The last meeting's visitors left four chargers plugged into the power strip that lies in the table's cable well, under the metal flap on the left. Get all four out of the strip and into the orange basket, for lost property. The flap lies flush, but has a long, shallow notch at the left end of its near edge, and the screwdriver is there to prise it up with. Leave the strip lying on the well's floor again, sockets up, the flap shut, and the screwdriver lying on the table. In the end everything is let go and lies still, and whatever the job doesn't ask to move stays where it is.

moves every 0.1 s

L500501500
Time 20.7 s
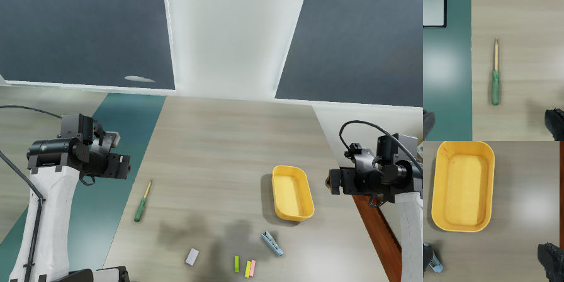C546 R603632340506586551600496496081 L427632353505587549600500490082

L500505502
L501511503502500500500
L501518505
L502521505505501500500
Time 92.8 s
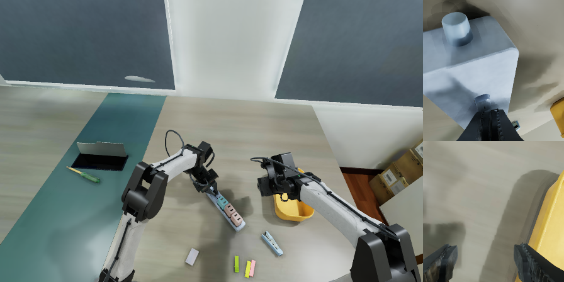C546 R557680366485585551596501527043 L510699367552583478578464551000

R468484485508493502500 L500507498
R468484485508494502500 L499507498
R468485484507494502500 L499507498
R468486484507494502500 L499507498
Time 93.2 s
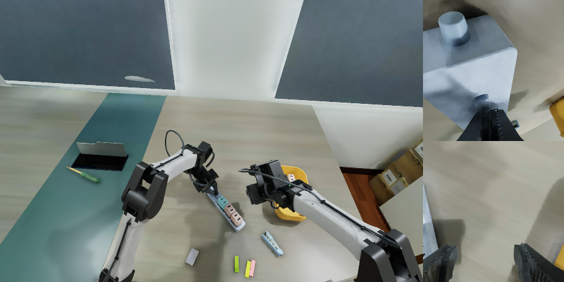C546 R545680359479583552593500538043 L510699367552582478578464550000

R468486484507494503500 L499507498
R468486484507494503500 L499507498
R469486484508494503500 L499507498
R468485485508494503500 L499507498
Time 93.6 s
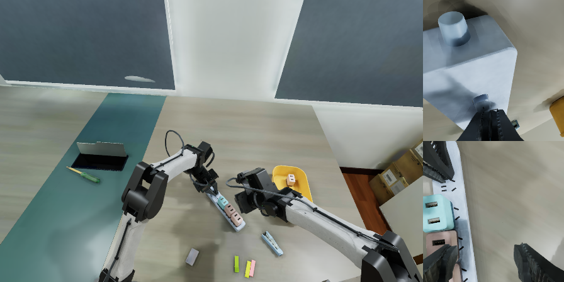C546 R533680352472582551588500548043 L510699367552582478578464550000

R470486486508495503500 L493514497498500506500
R471486489507496503500 L488521496498500509500
R482487496506498503500 L488521495498500509500
R486493502505500503500 L485526494497500512500
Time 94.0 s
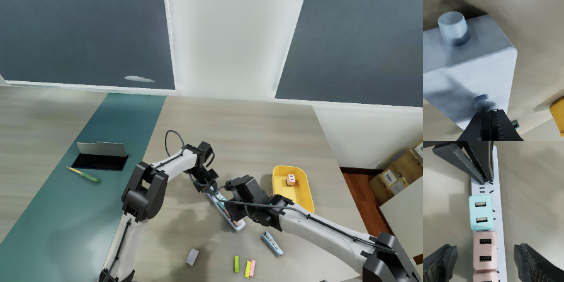C546 R524680347467579551584499555043 L510699367552582478578464550000

R488498507505501502500 L481531494497500514500
R487503508504500502500 L479534493496500516500
R489506508503500501500 L477537493496500517500
R494504509503501502500 L475538492496500518500
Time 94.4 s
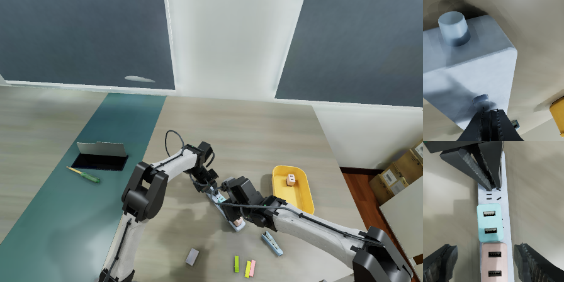C546 R520682348466578552583499556043 L510699367552582478578464551000

R496501510503502502500 L474540492496500519500
R496501509503502502500 L473542492496500520500
R496501510502502501500 L471544491496500521500
R497501510 L470546491496500522500
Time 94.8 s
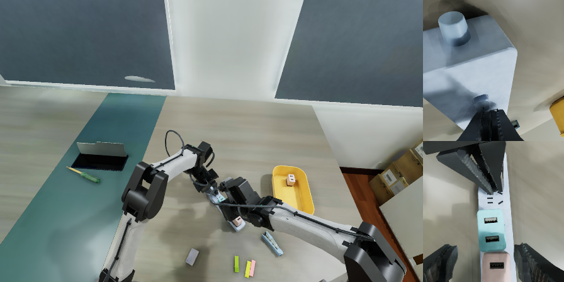C546 R519685349466578552583499556043 L510699367552582478578464551000

R497500509 L469547491495500523500
R498495509503502502500 L469547491495500523500
R498492508504502502500 L469547491496500523500
R499491508503502502500 L469547491496500522500
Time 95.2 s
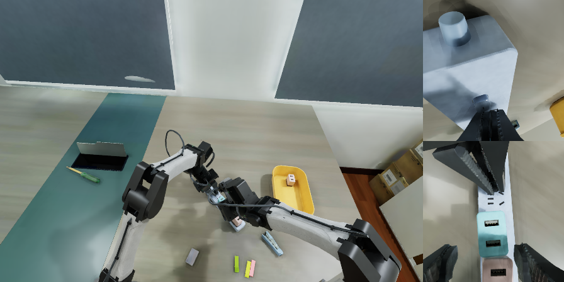C546 R518687350466578552583499556043 L510699367552583478578464551000

R500492507503502502500 L469547491496500522500
R501492506502502501500 L469547491496500522500
R501492506502502501500 L469547491496500522500
R501493505 L469547491496500522500
